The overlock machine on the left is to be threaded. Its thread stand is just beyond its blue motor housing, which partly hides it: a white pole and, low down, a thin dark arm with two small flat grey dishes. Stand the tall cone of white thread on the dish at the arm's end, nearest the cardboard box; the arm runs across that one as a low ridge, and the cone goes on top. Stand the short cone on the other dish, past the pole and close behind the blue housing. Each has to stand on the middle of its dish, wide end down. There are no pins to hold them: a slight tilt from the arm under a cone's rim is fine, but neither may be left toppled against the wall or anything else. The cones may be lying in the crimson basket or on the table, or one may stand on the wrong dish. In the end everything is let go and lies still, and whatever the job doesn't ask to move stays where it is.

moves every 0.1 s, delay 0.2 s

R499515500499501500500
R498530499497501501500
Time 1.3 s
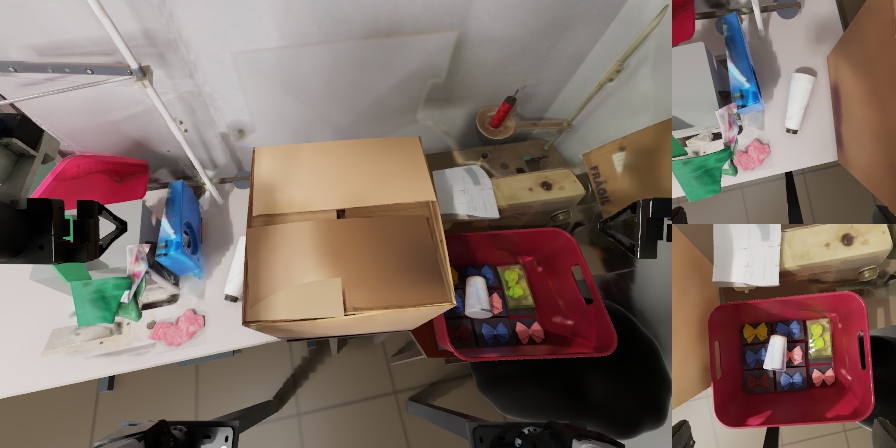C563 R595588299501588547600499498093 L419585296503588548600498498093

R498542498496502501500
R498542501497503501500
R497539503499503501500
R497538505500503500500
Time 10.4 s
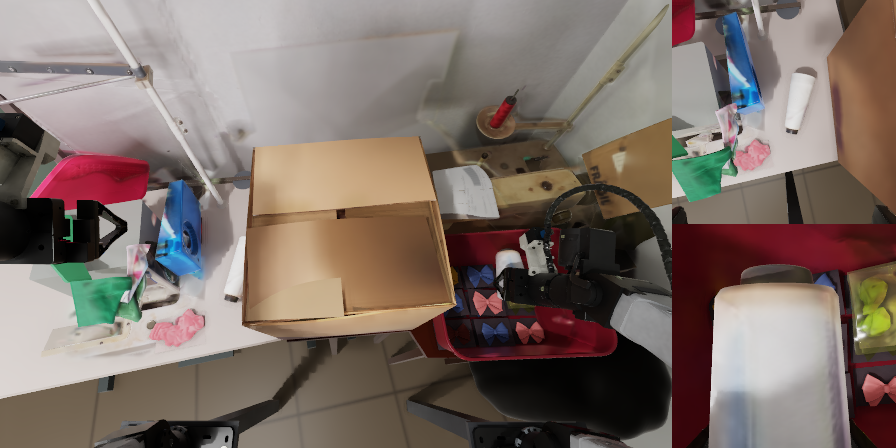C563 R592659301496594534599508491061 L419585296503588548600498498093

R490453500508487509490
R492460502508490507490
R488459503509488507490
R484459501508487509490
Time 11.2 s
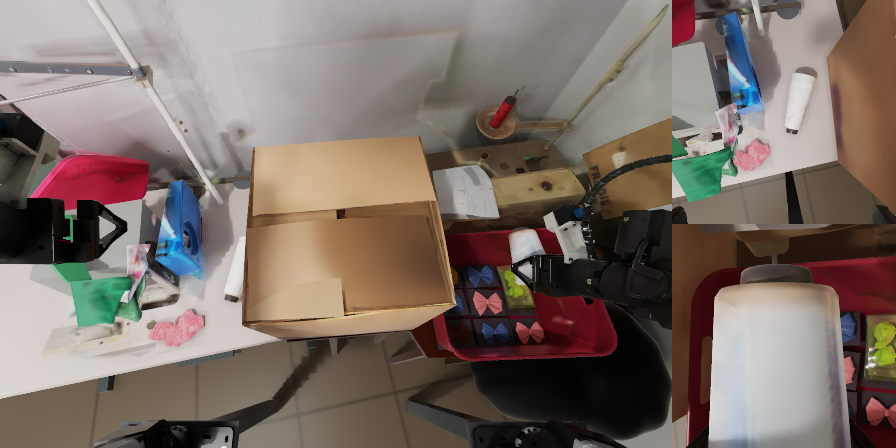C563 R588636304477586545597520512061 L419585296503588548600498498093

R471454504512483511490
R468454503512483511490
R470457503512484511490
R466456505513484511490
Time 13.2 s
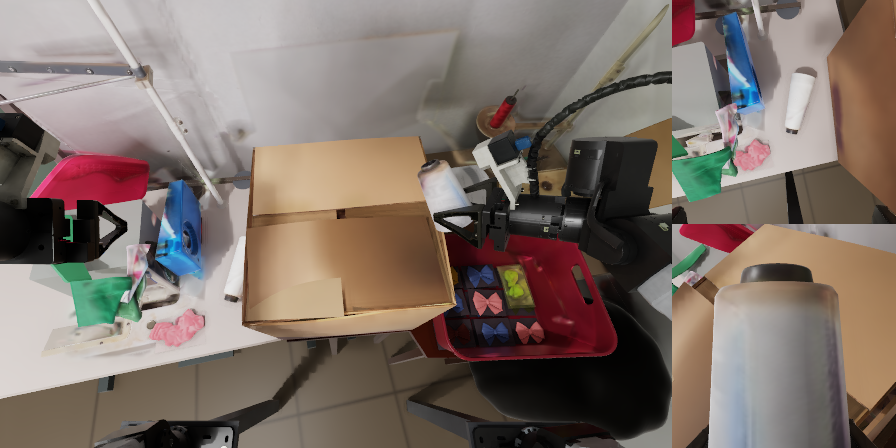C563 R535603315419546536554532578061 L419585296503588548600498498093

R462474510512489509490 L521491513503507493494
R452475511513487510490 L530487519504509490500
R463477507511489509490 L526488515504508491500
R465478507511490509490 L528487515504508489494
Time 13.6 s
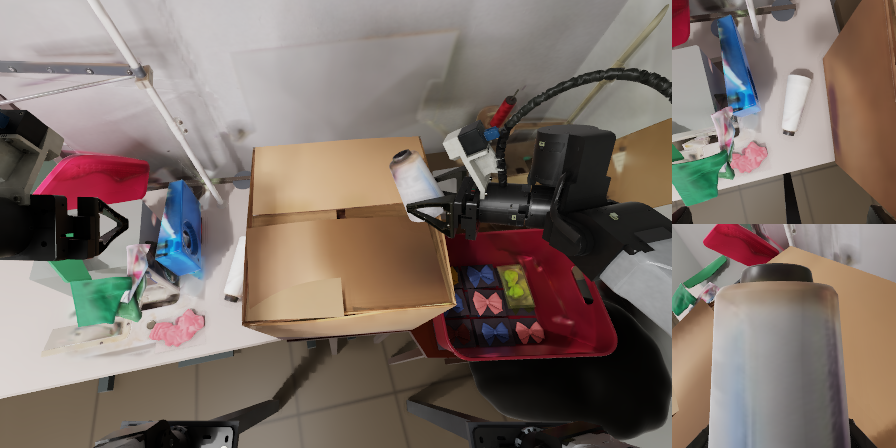C563 R526601318415541533546530583061 L421584298506587549600496495088

R463476509512490509490 L530485516504509488494
R454476511513488510490 L536482520505511486500
R463478506511490508490 L529487515503508489500
R464480505510490509490 L529487514503508489494
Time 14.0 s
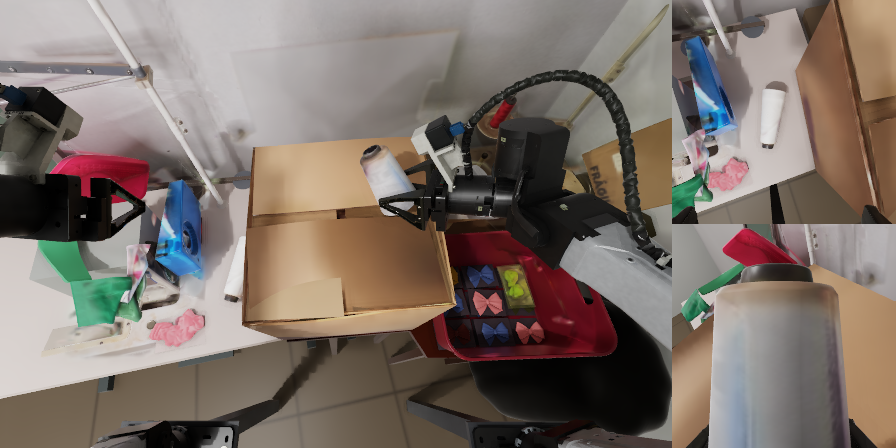C563 R515601321410535527538528588061 L429581303517584551598488486083

R463479507511490509490 L532485516503509488494
R455479510512489510490 L537482519504511486500
R464481505510490508490 L529486514503509488500
R465483504510490508490 L529486514503509488500
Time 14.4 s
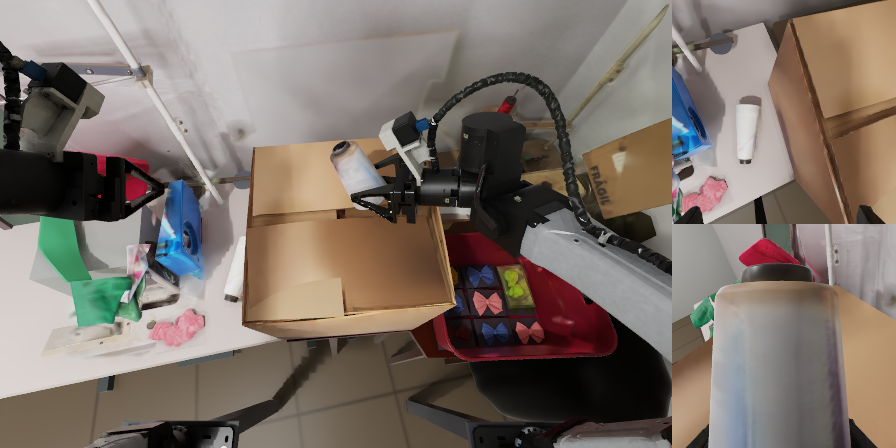C563 R502602325406529520528524593061 L438578309531581551595479476078

R464481505510490508490 L531484515503510488500
R459481508511490509490 L535482517503511487500
R465484503509491508490 L530486513502510489500
R471486501508492507490 L526488510501509489500
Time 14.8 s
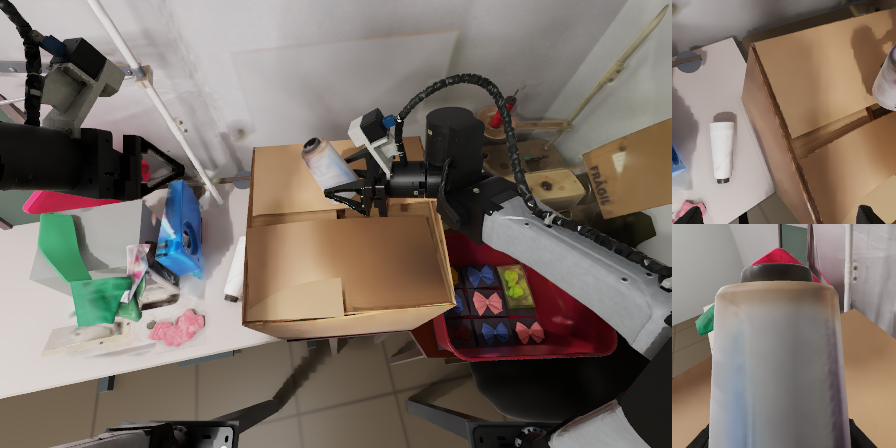C563 R493603327404525515521520596061 L444575313541577550591472469078

R476484502508493507490 L523488508501508490500
R477481503508493507490 L523488508501507491500
R478483501507493506490 L521491506500507492500
R481485499506494505490 L519493504500506492500
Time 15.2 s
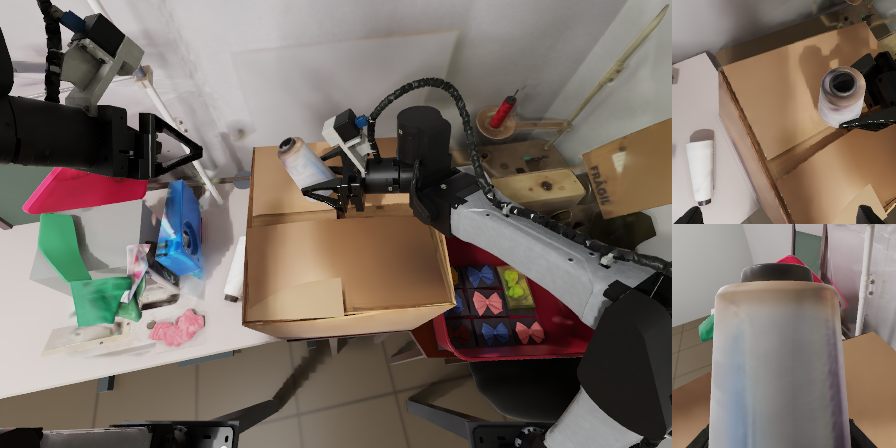C563 R484604329403521510514517597061 L450572317550572548586466462078

R484485498506495505490 L516493503500505493500
R486486498506495505490 L515494502500505494500
R486486499506495505490 L514493504500505494500
R486486499505495505490 L513493504500505494500
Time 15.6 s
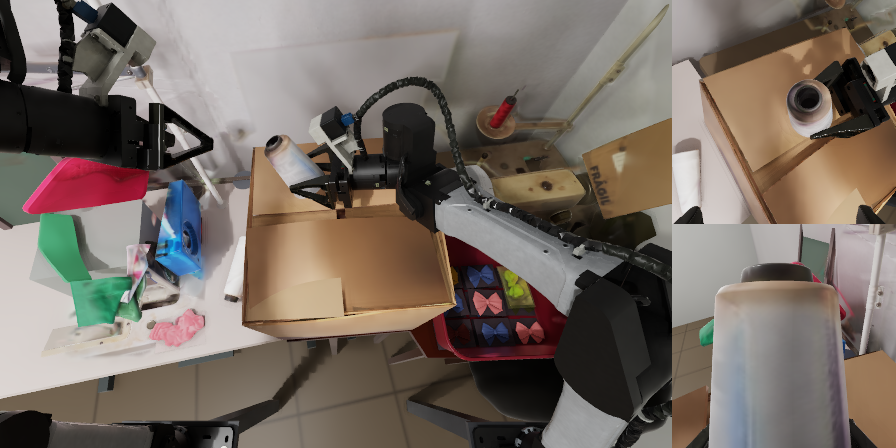C563 R479604330402519508511515598061 L453571319555570546583462458078

R486486498505495504490 L513494503500505494500
R490486497504496504490 L512496500499504495500
R493485496504496504490 L510496499499503496500
R495486496504497503490 L508497499499503497500
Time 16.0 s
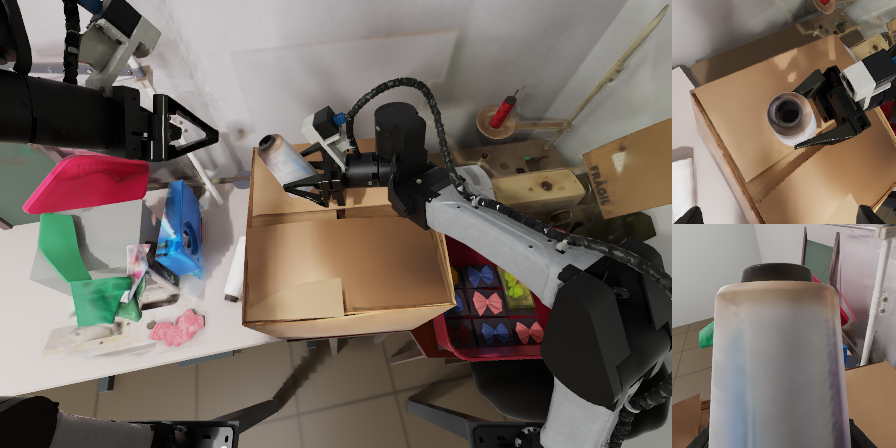C563 R476604330402518506508514599061 L455570321558568545580460456078

R495486497504497503490 L507497499499502497500
R495486497504497503490 L507498499499502497500
R495487497504497503490 L507498499499502497500
R496490497503498503490 L506499499499502497500
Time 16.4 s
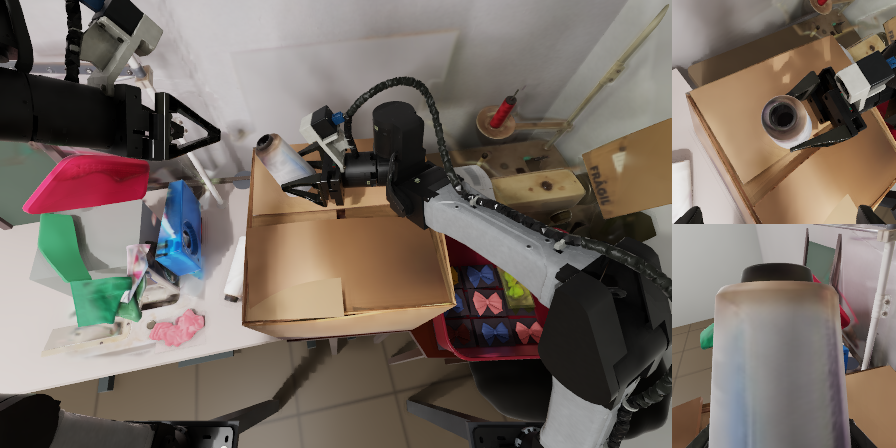C563 R476603330402517505508513599061 L456570321559567545580460455078

R497494497502498502490 L504499499
R499497499 L502499499
hold
hold
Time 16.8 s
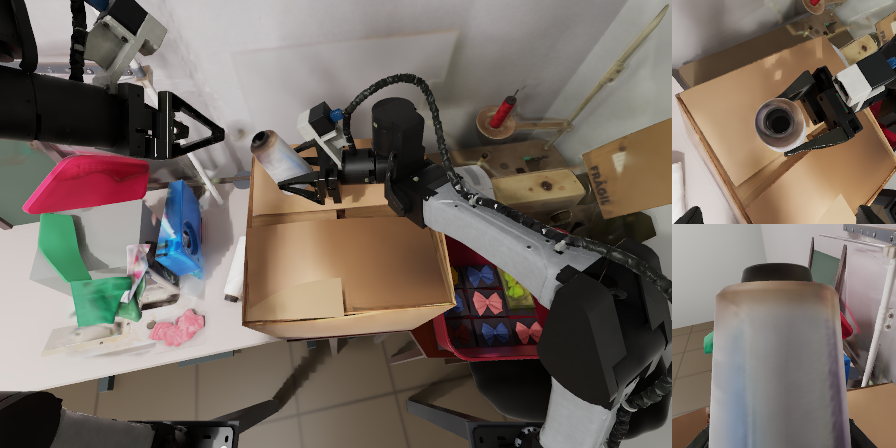C563 R475601329401515503505511599061 L457569321561566544578458454078

hold
hold
L508511507
L517522513
L518524514
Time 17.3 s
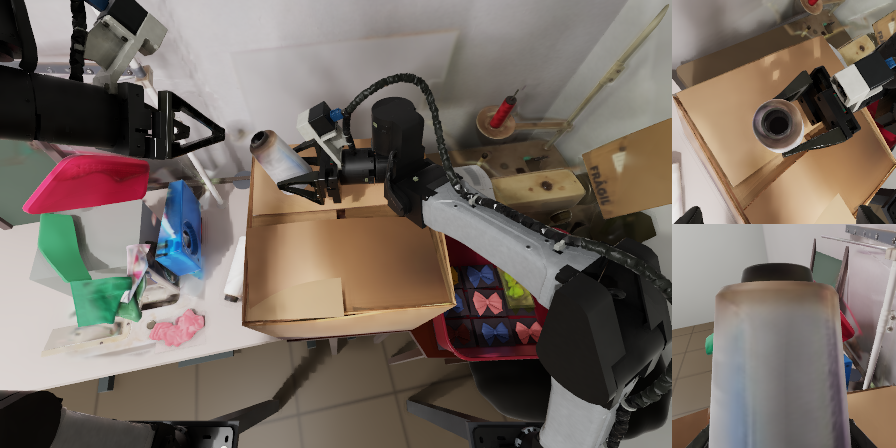C563 R474600329401514503504510599061 L458569321562566543578457454078

L517521517503498500500
L514512519507497500500
L511509517507496500500
L510505515507497501500
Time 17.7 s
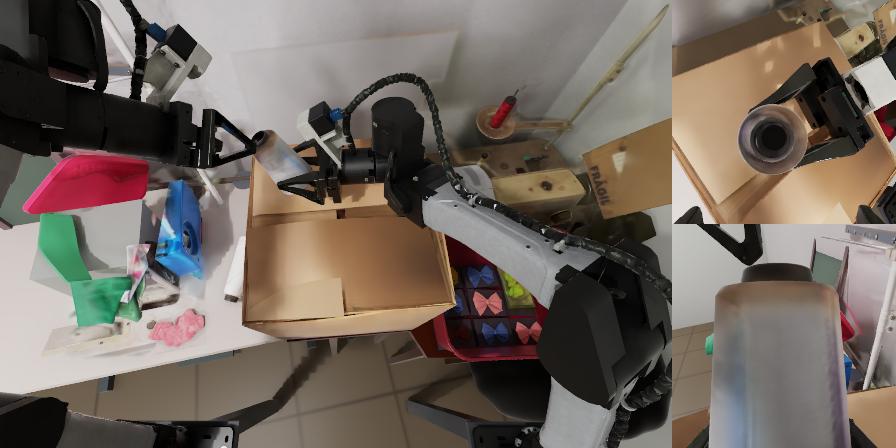C563 R474600329401514503504511599061 L465580324564567537576453455078

L507501514508496501500
L505501513507497501500
L503502510505497501500
L501500508505497502500
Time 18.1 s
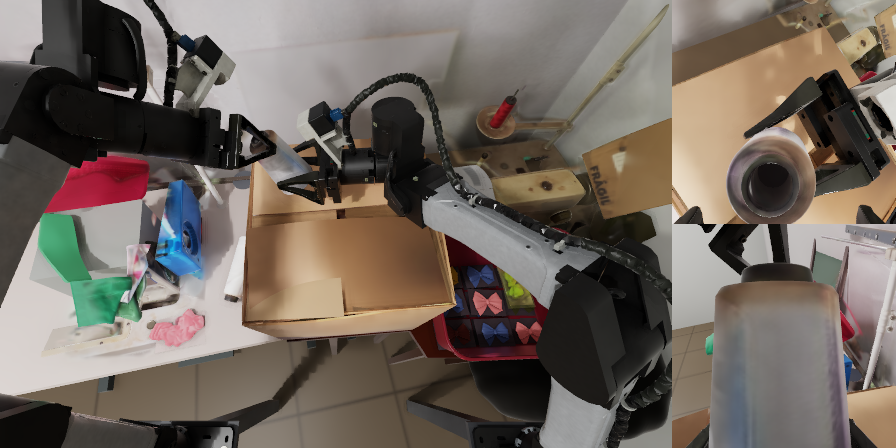C563 R474600329401514503504511599061 L470584328564566539576453454078

L501502508504497502500
L502505507503497502500
L501506508503497502500
L501507508503497502500
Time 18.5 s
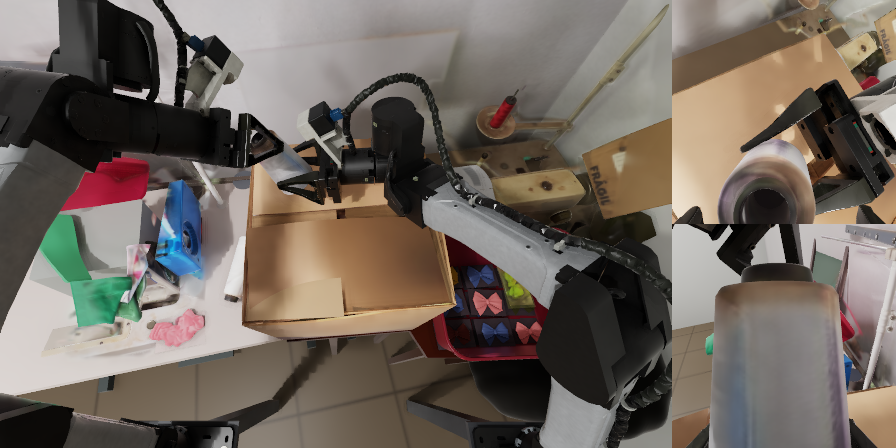C563 R474600329401514503504511599061 L472585329564565540576454454078

L501507508503498502500
L499505507503498502500
L498504506502498502500
L496504505502498502500
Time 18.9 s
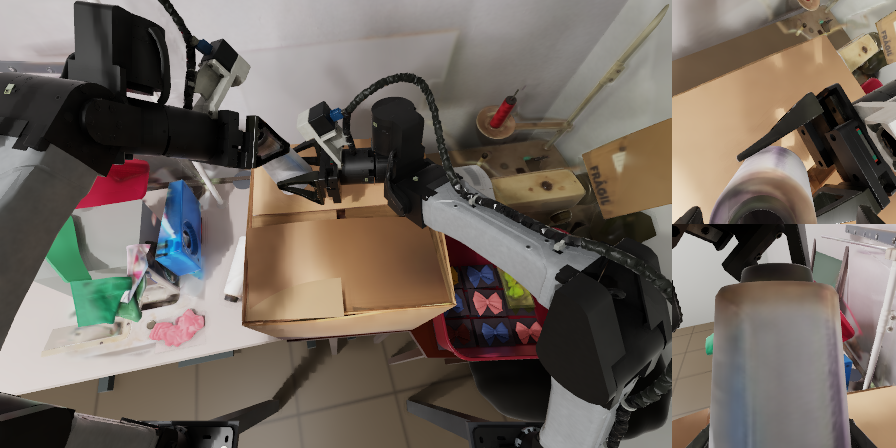C563 R474600329401514503504511599061 L474586330564565541576454454078

L496504505501498502500
L496504505501498502500
L496504505501498502500
L497504504501498502460
L497504503501498502460
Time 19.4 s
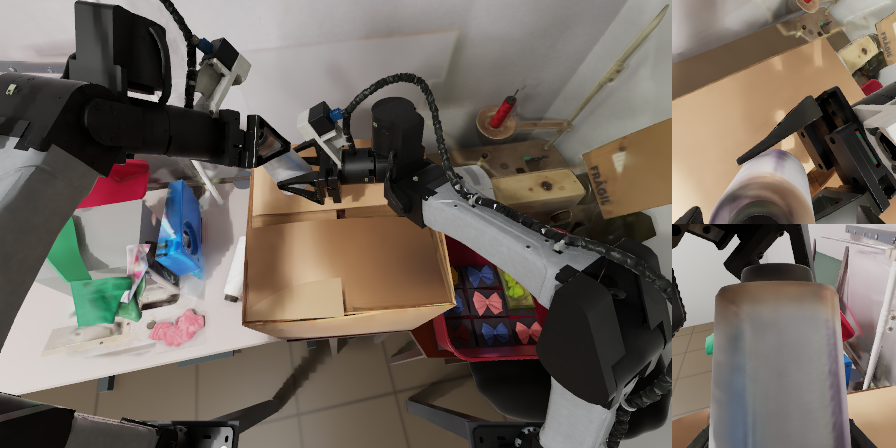C563 R474600329401514503504511599061 L474586331564564542576455453078

L498503502500499501460
L501500500500500500460
L501500499500500500460
L501499499500500500460
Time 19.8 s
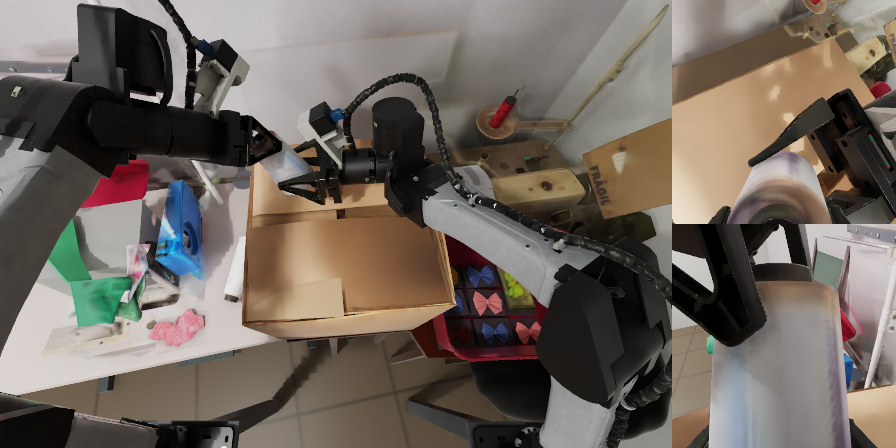C563 R475601329401514502504511599061 L473587332562565543578456455049

hold
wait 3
R500499500500501500533
R500499500500501500533
R500499500500501500529
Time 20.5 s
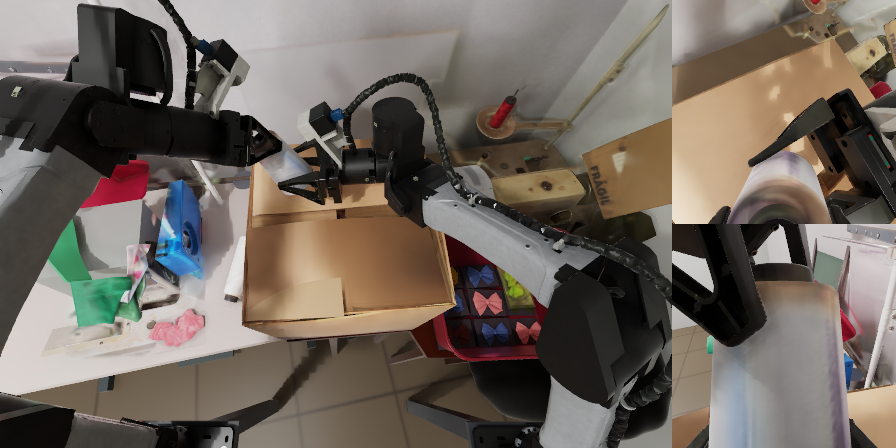C563 R475601329401514502504511599063 L473587332562565543578456455049

R500499498
R500499497 L498499500
R500499496 L498499500
R512498496 L485493506502496502490
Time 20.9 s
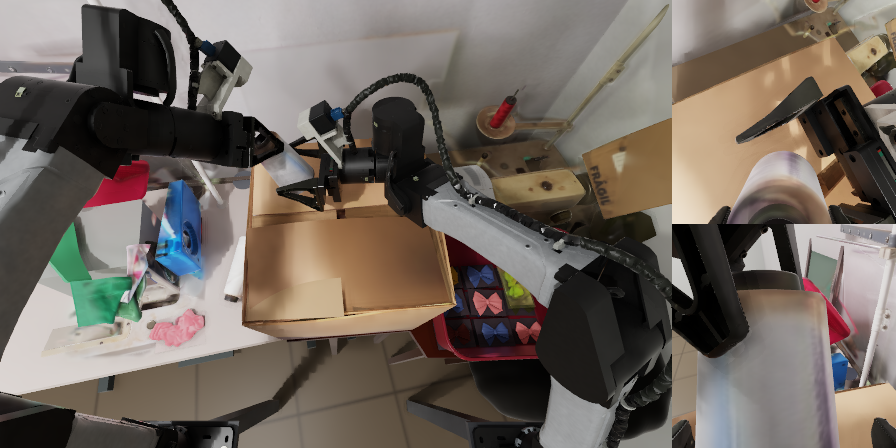C563 R475601330401514504506511599093 L473588331562566543578457455049

R524497496 L473487512503492504490
R535496495 L463482517504489506490
R532494496 L467481517505490506490
R534493495501500500500 L465486516504489507490
R535495492500500499500 L463492516503489508490
R539498489499500498500 L457494519503487509490
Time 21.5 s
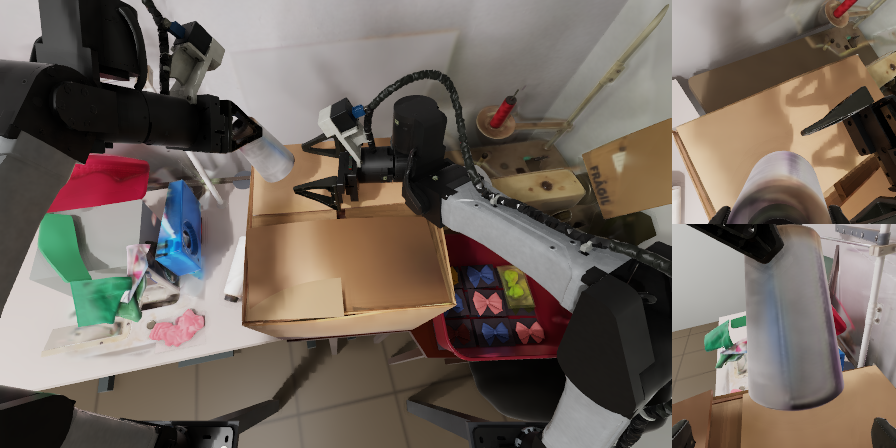C563 R483599331401514506508512599093 L465583335555567550584461461049

R530498490 L463495517504489508490
R531500490498504497500 L463499517504489509490
R530503487495507496500 L462502517504489509490
R534506485493511494500 L457504521505488510490
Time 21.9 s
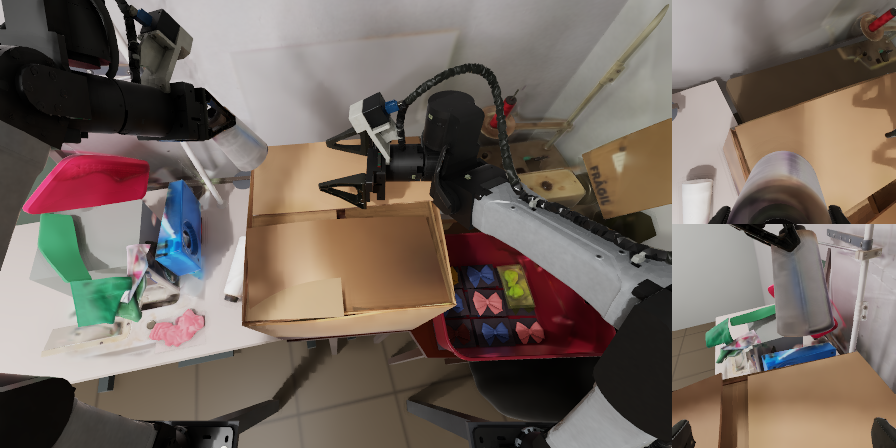C563 R493596330401514509511511599093 L454583339544570557590467472049

R526503490495509495500 L462502519505490509490
R528503494495511494500 L464507521506490509490
R529507494493512493500 L464513521506490509490
R533512491491514492500 L459518523506488510490
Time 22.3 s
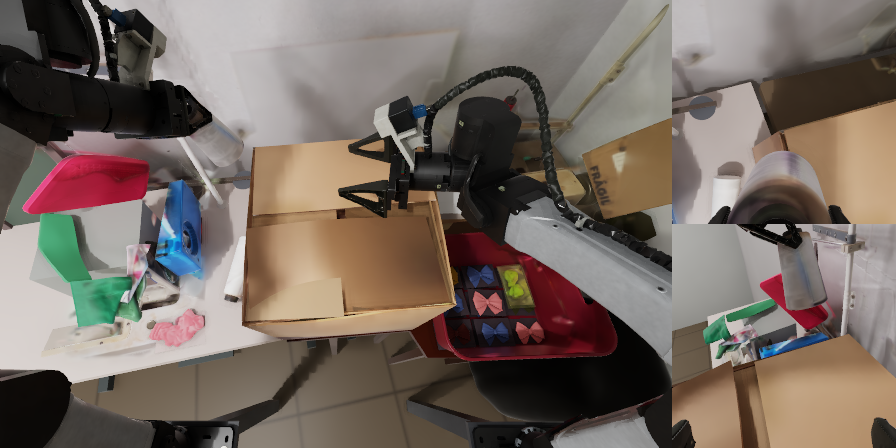C563 R501594326403518516519513597093 L443585343532572562595473482049

R527511493493511494500 L465510520506490509490
R527510493493512494500 L466507521508490509490
R529512493491513493500 L466510522508491509490
R533513491489515492500 L462520522507489509490
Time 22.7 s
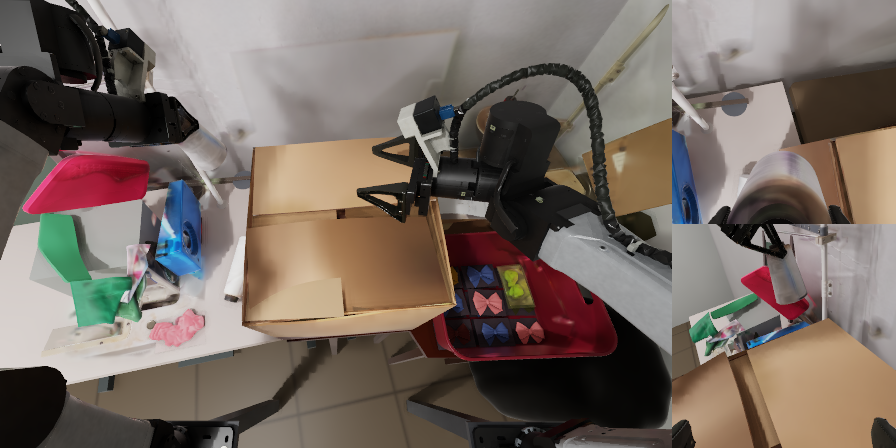C563 R509592324406522527531516594093 L434592347520574564598480492049

R528511492491512493500 L467513518506491508490
R528511492491512493500 L467513520507491509490
R529515491490512493500 L468514521507491509490
R534517490488514492500 L465522522507490509490
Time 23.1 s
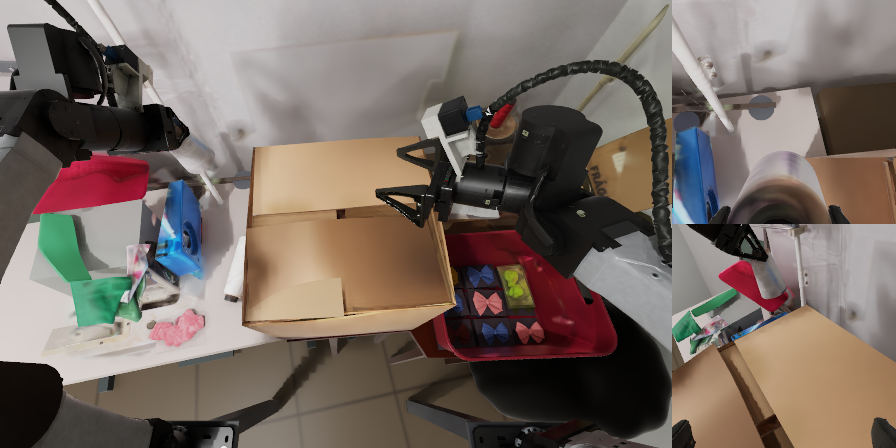C563 R517590322412528538544517588093 L425600350509574567599486502049

R528515491489512493500 L469518518506491508490
R528514490489512493500 L469519519506491508490
R530515489489512493500 L469519520507491508490
R534516489488514492500 L466523521507490508490
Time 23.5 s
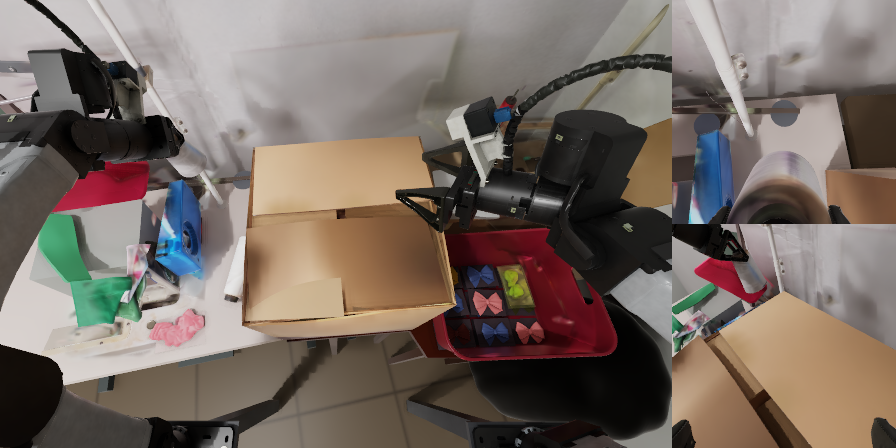C563 R525589320418534546554519582093 L419609353501574567599491508049

R528515490489511494500 L470519517506491507490
R528515489489511493500 L470520517505491507490
R530516489488512493500 L470520518506491507490
R533513488488514493500 L469522519506491507490
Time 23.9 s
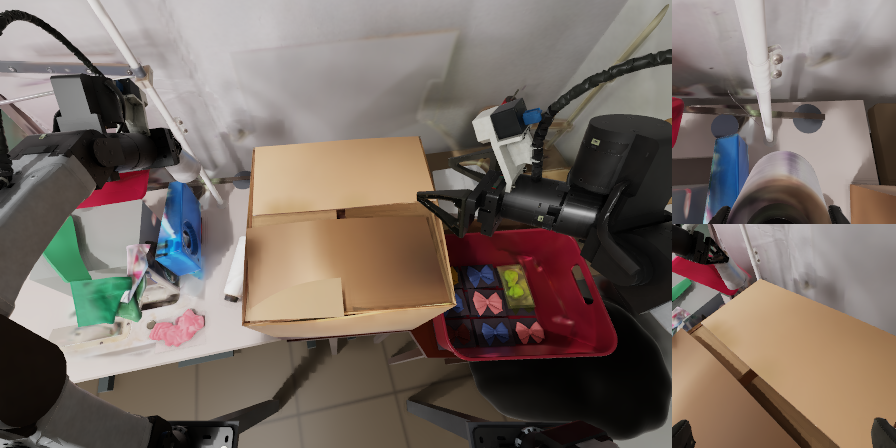C563 R534589318427542554565520573093 L412619356492573568599496516049

R527508489490511494500 L471520515505491507490
R524506490492510494500 L473518513505492506490
R521505492492508495500 L477512513506493506490
R521506493493508495500 L478509513506493506490
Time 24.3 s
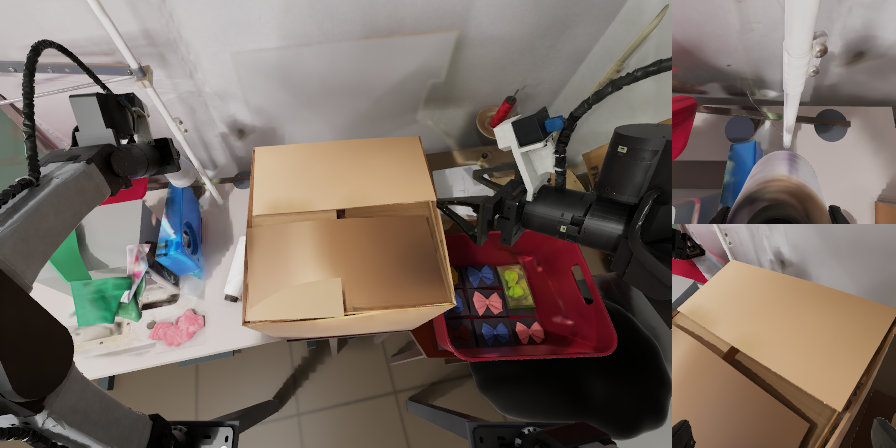C563 R541591316436550558574521564093 L407628359486573567598499521049

R518504493494507496500 L479508512505493505490
R515503493495506497500 L481507509505494505490
R513502494495505497500 L482505508504494504490
R511502495496504498500 L483504507504495504490
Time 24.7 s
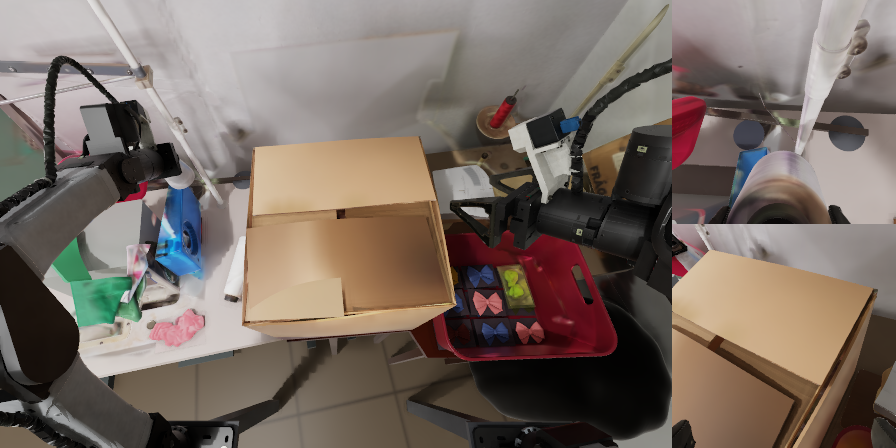C563 R546591314442555560579521557093 L403633361481571568597502525049

R510502496496503498500 L484504507504495503490
R510503495496503498500 L485504507504495503490
R510502495497503498500 L485504506503495503490
R508501496497503498500 L486503505503495503490
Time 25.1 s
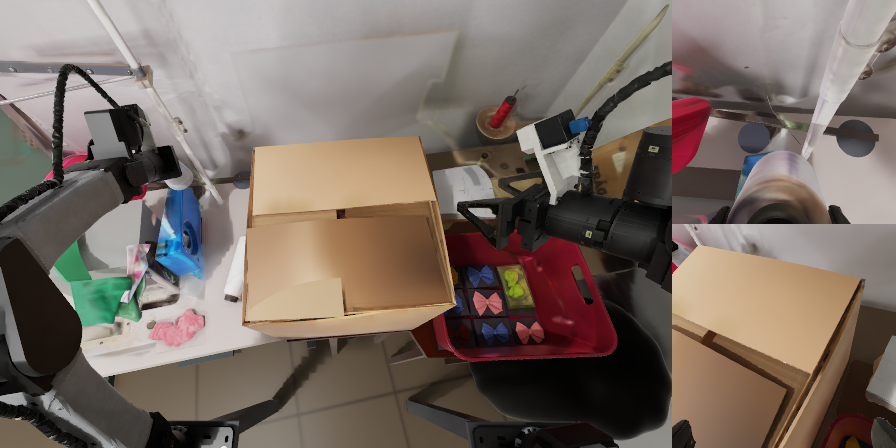C563 R549591314445558561582521554093 L402635362479570568596503527049

R506501496498502499500 L487501504503496503490
R504501497 L488499504503496503490
R503501498 L489497504503496503490
R503502498 L489497504503497503490
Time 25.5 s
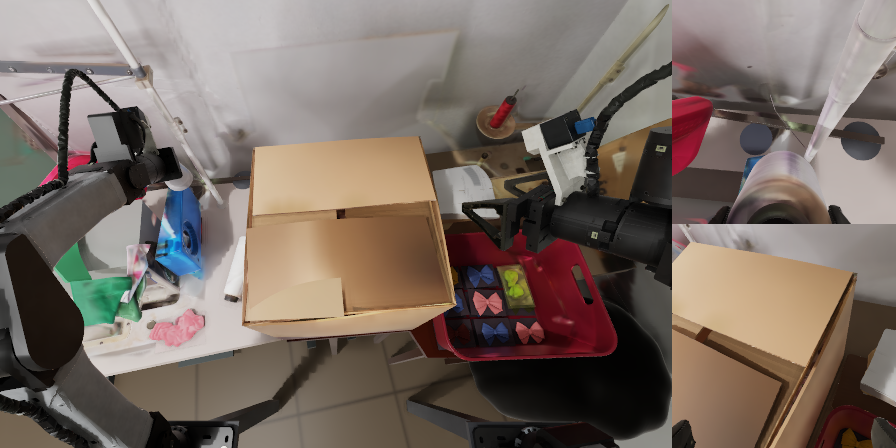C563 R550591313447559561583520552093 L401637362478570568596503528049

R503502498 L490498503502497502490
R503502498 L491499503502497502490
R502501499 L493499502
L497498502
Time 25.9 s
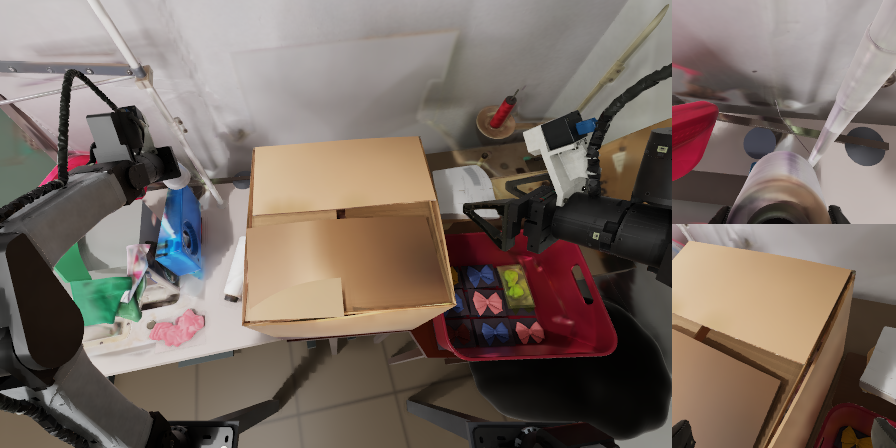C563 R551592313448560561584521551093 L399637363475568569595504530049

L500498501
L500498501
hold
hold
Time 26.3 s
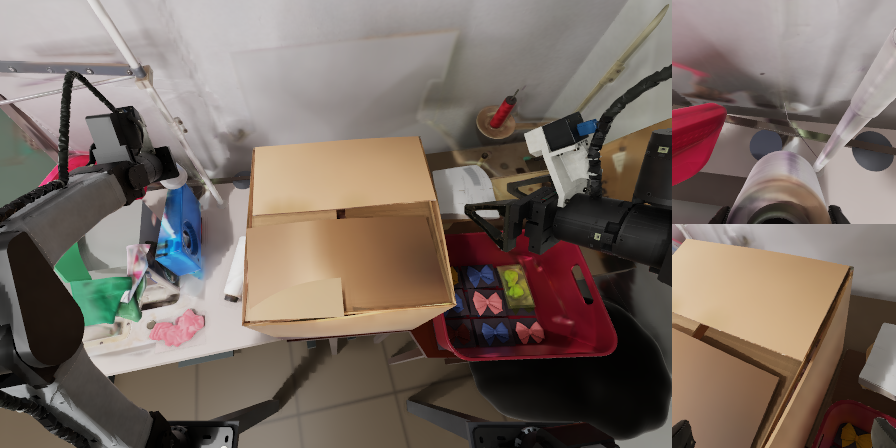C563 R552592313448560561584521551093 L398637363474568569595505531049

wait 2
L492501511503503500490
L483503521506505500490
L476505531508507501490
L473504536509509502490
L481505534508508502490
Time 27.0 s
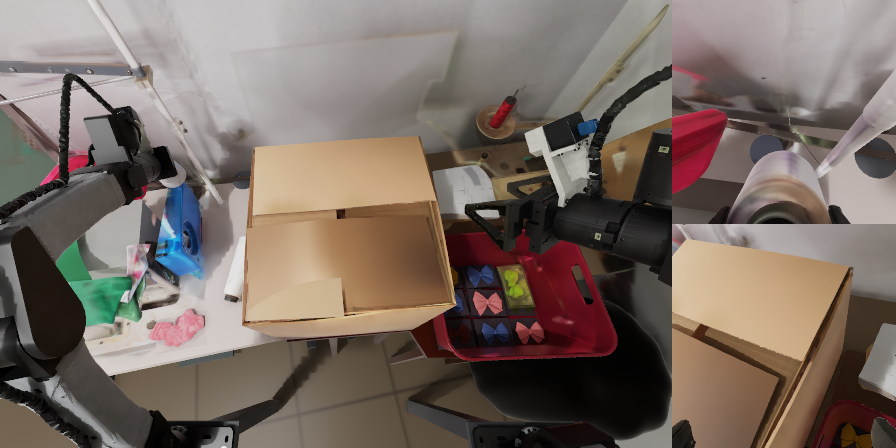C563 R552592313448560561584521551093 L393640367474566570595504531049

L489507531506507501490
L497512524502504501490
L500518519498501500490
L501521515496499500490
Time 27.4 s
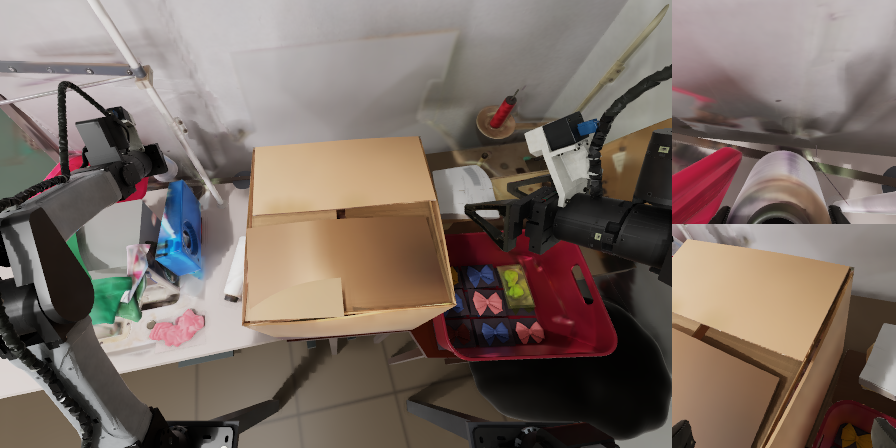C563 R551592313448560561584521551093 L385646375475563573595503530049

L500525512495497499490
L499527508493495499490
L500529507492495499490
L502527505491495499490
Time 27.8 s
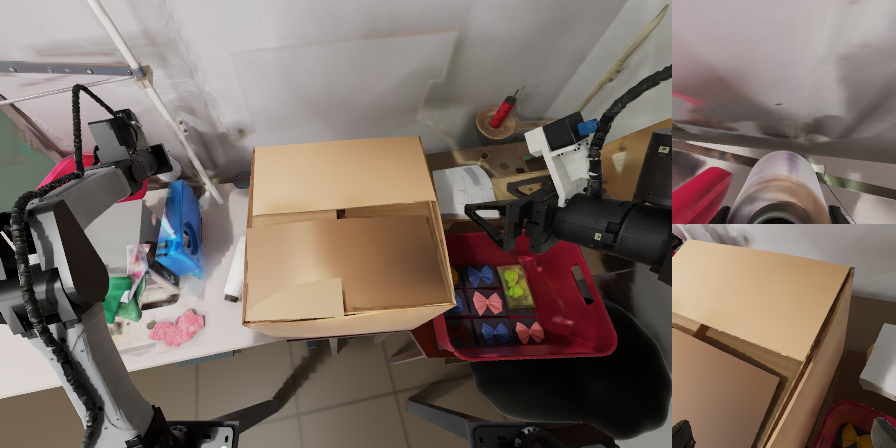C563 R551592312448560561584521551093 L383653379473566571594504533049

L503524504491495499490
L503522502490495499490
L502520501490495499490
L502520499489495498490
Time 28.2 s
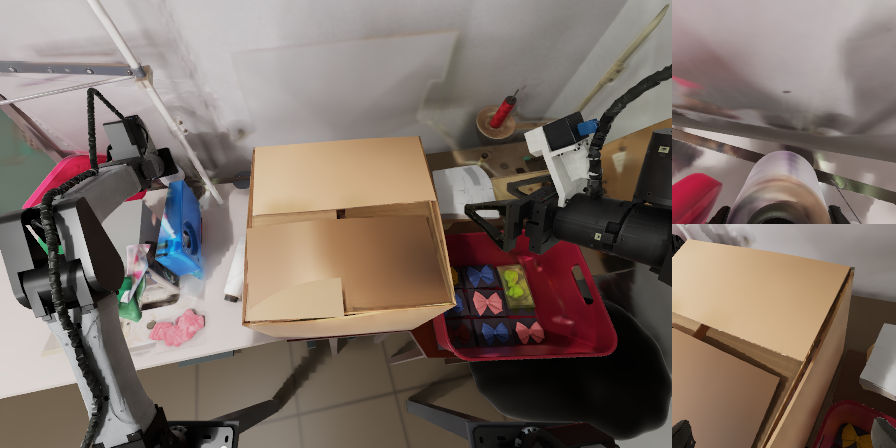C563 R551592312448560561584521551093 L382661381470570564592505538049

L502522497489496498490
L504518495491497499490
L505518494490498499490
L505516495491498499490
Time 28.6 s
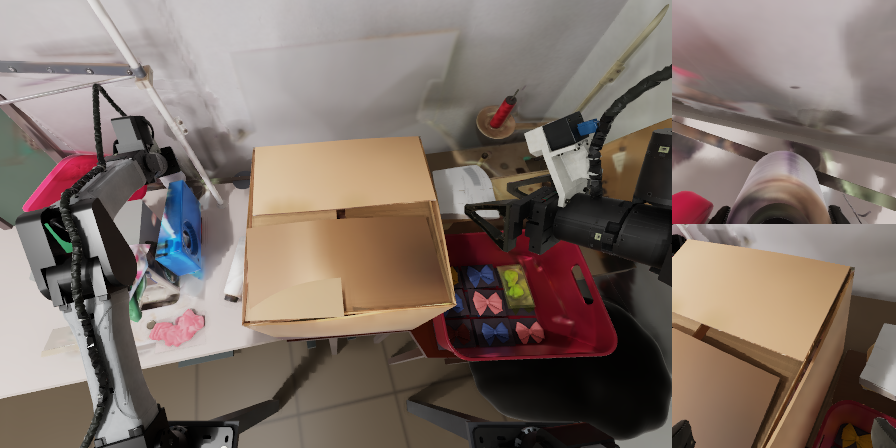C563 R551592312448560561584521551093 L380665383468574559591507542049

L504514498492498499490
L505512496493498499490
L504512495492498499490
L503513495492498499490
